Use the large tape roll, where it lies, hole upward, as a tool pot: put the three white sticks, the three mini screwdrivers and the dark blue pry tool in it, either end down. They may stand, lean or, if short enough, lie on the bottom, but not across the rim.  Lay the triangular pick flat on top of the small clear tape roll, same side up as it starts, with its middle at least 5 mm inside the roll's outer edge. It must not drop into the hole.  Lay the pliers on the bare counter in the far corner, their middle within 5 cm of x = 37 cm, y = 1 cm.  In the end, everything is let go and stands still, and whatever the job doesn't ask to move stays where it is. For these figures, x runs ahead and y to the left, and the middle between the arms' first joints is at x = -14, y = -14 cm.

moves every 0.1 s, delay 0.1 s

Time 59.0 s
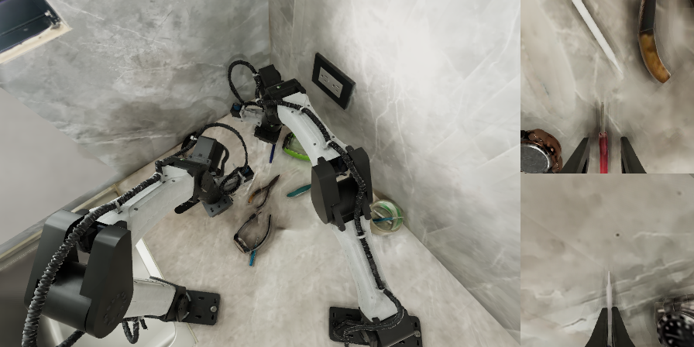C566 R489681356471594518533493594004 L464679303513599507550499414029

R501502499 L500505499
R503495493497500499496 L500505499
R505488488495499498500 L500505499
R506464491498499499500 L500505499
R505440495502500501496 L500505499
R511422489506500498496 L500505499
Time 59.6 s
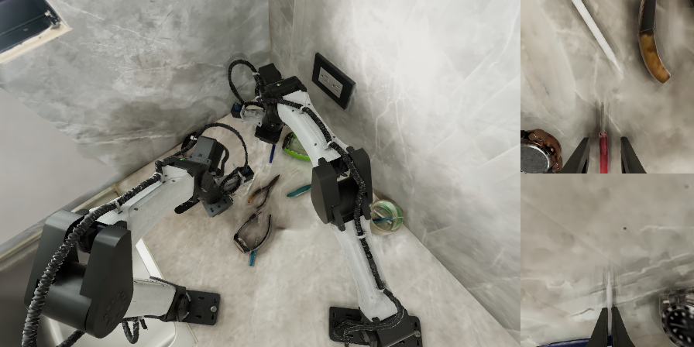C566 R490679354472595514533495594004 L464679303513599507550499414029

R519418475505500494496 L500505499
R531423454503500487496 L500505499
R537420444505500484496 L500505499
R543429435505498481496 L500505499
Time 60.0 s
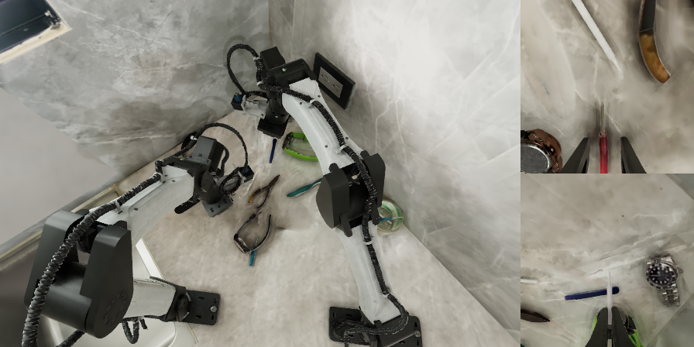C566 R497662347480597515534493594004 L464679303513599507550499414029

R543441434505497480496 L500505499
R550459433503496479496 L500505499
R556471435501496478496 L500505499
R564478440500495477496 L500505499
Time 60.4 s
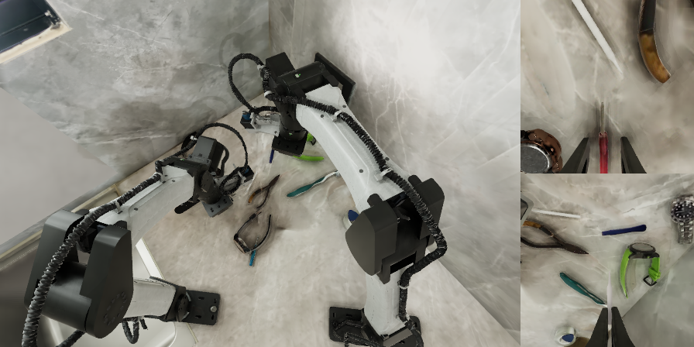C566 R508649328496599514531488594004 L464679303513599507550499414029

R567479445500494477496 L500505499
R573483451499493477496 L500505499
R577485455498492477496 L500505499
R583489462496492477496 L500505499
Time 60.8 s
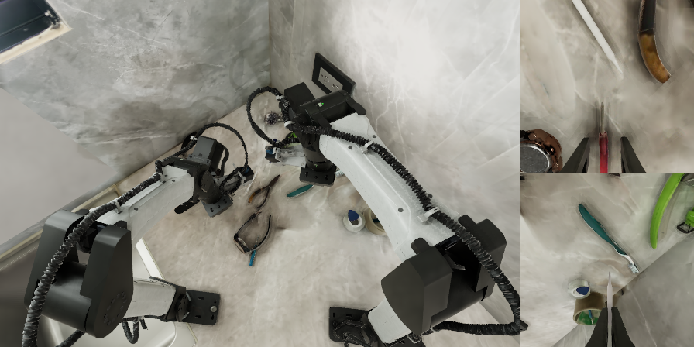C566 R526648309517598509524487596004 L464679303513599507550499414029

R584491465495491476496 L500505499
R580495468494491477496 L500505499
R576497471493490477496 L500505499
R558504480493490482496 L500505499
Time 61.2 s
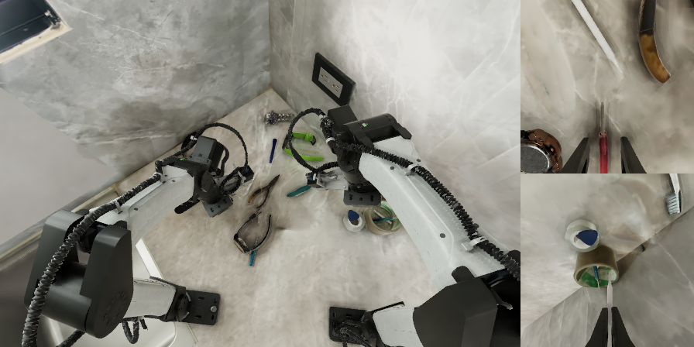C566 R552650296538593501519491598004 L464679303513599507550499414029

R542510488492491486496 L500505499
R525511494495492491496 L500505499
R516509495497494494496 L500505499
R510504498499495496496 L500505499
